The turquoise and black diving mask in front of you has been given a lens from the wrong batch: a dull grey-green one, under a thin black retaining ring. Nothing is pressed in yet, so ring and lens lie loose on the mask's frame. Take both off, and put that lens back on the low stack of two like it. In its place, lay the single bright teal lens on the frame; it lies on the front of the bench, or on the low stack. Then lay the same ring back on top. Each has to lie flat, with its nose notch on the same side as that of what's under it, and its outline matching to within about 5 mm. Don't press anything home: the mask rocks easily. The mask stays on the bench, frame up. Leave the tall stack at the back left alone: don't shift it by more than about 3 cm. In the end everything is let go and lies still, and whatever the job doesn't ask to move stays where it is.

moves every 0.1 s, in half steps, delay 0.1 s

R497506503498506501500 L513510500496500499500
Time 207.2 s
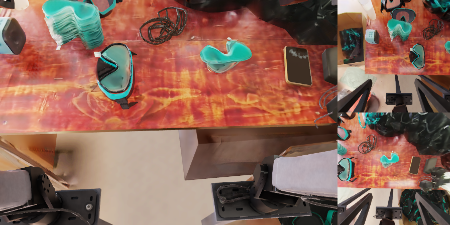C560 R564563343495588547600502506092 L427565335498588547600500505092

R496512507496510499500 L524520503494500500500
R490524516494518500500 L545540503487498500500
R490532522491526498500 L558554505483498499500
R496528520493526498500 L542540506487494500500
R500528521493530498500 L538540509489490499500
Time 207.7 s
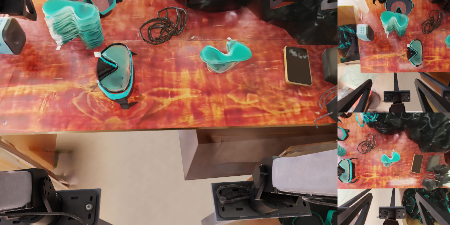C560 R560567345497590543600503500092 L436572335500592539600499501092

R501528523495534497500 L543546512487490500500
R497534526493536498500 L558558512483492499500
R500526521495528497500 L541542511487492500500
R502526520493530498500 L536544510487490500500
R500528521493532498500 L542548508487490500500
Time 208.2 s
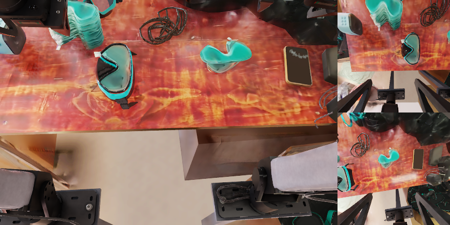C560 R558573348503592538599503484092 L445581337500595530600499503092

R494534523491536498500 L557562508484492501500
R499528517495528497500 L542548506485494500500
R501528516495530497500 L538548507487492500500
R501528516493532498500 L542550506485492500500
R496536522491534498500 L554564505482494501500
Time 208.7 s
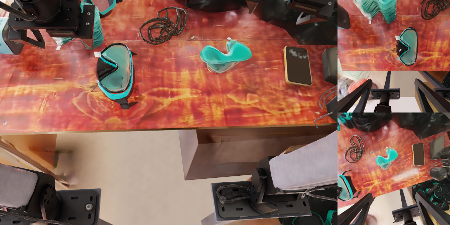C560 R556578351507594533595503468092 L455591338500598521600499504092

R497528518493528498500 L540552502485494500500
R499524517495528497500 L536554502485492500500
R498524515495530497500 L536558502485492500500
R495532518493534498500 L548572500481494499500
R496524516495528497500 L537560497483496499500
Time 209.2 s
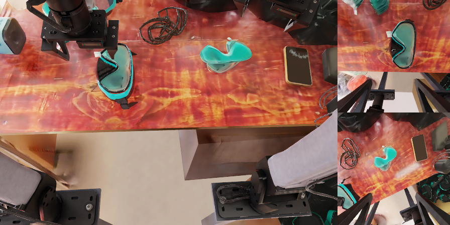C560 R554584354510596526589503455092 L463601339499599512600500505092

R496528520494534500500 L530558497483496499500
R492534523492540500500 L528560496482494497500
R488546531490546503500 L525562493482496497500
R485548534490550503500 L521556487482498497500
R485546532493552504500 L513532488489498497500
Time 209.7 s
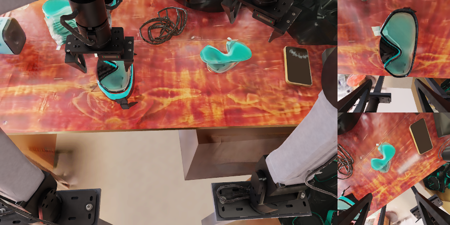C560 R551595358512598514576500435092 L468613341498600503600502507092

R483542532495554506500 L511516488493498496500
R482544530494554508500 L509510487493498498500
R480546529495554510500 L506508486493500498500
R477550528494554514500 L506508484491500498500
R474552525494552514500 L506508484491500498500
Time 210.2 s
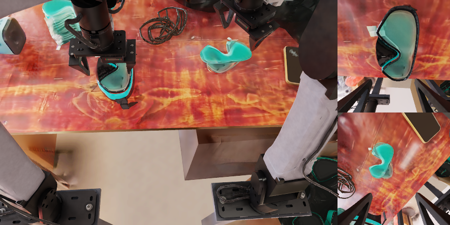C560 R548606364511599506552499415092 L469614341499600503600501508092

R474552525494552516500 L504508484491500498500
R476554524494554516500 L502508485492500500500
R478556523495554518500 L498504488494500502500
R479558521495552518500 L497502490
R484544511494540514500 L497500490
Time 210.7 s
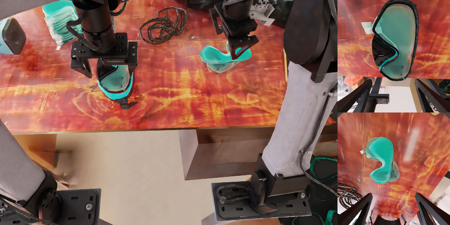C560 R543617370503600503525502403092 L470615340500600501600500507092

R490544503492526509500 L496500493
R494546493491516505500 L496500495
R495550491490510503500
R497548489488506502500
R497540489490504501500
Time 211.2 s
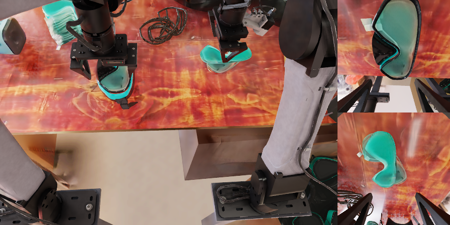C560 R542623372499600504515504401092 L469616339499600499600501507092

R498532488490504501500
R499532484490504501500
R499532484489502499500
R499536482487502500500
R499534482487502500500
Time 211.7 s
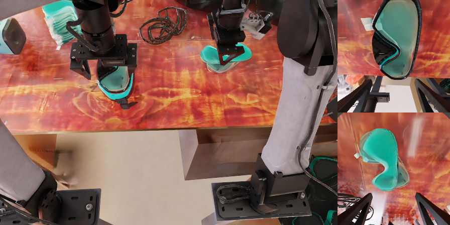C560 R542626373499600505514505401092 L469616339499600499600501507092

R501530481487502500500
R500524479487502500500
R502520479487502500500
R502518479487502500500
R502518479487502500500
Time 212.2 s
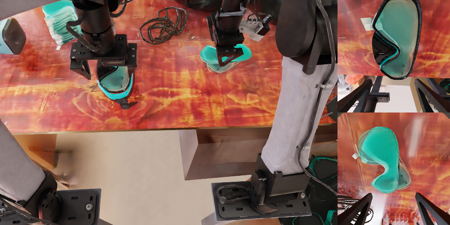C560 R542628373499600505514505401092 L469616339499600499600501507092

R501518477487502500500
R502516479487502500500
R501512481490502501500
R500504485492500500500
R500500485494500500500
R501498489
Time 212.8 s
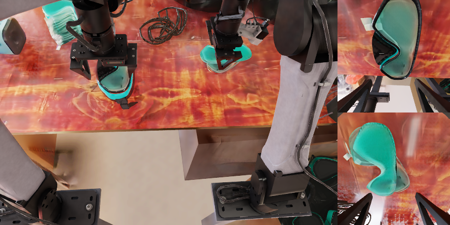C560 R542630372499600501513501401092 L469616339499600499600501507092

R502498493
R501498496
hold
hold
hold
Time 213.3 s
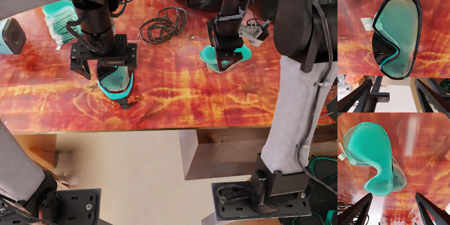C560 R542631370499600499513499401092 L469616339499600499600501507092

hold
R499500517 L499506502
R496502535 L497516505
R494506548502502499500 L503522510
R493506552 L509524516
R495500539 L513520521
R494502529 L513520521
R492504523 L512520519
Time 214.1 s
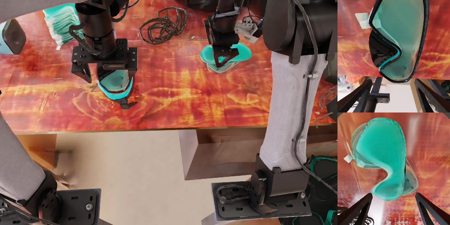C560 R541634377499600498512498401092 L469619339499600497600502507092

R492506521 L514520519
R492508521 L513518517
R490506522 L513516515
R490504522506500500500 L510514514
R489502524507500502500 L510510514
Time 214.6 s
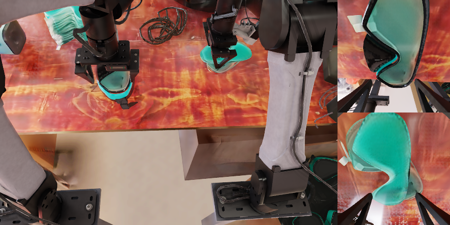C560 R541636378500600496511496401092 L470621340499600498600501507092

R489504524507500502500 L510508512
R488504522507500502500 L510508512
R489502520506500500500 L510506512
R489500520508498500500 L508506512
R490500522508498500500 L507506510
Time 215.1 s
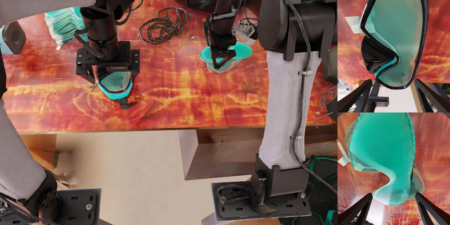C560 R541637378499600496510496401092 L470622341499600498600501507092

R489500520508498500500 L504504507
R492500521508498500500 L503500503
R494500521508498500500
R497500518506500500500
R500498515
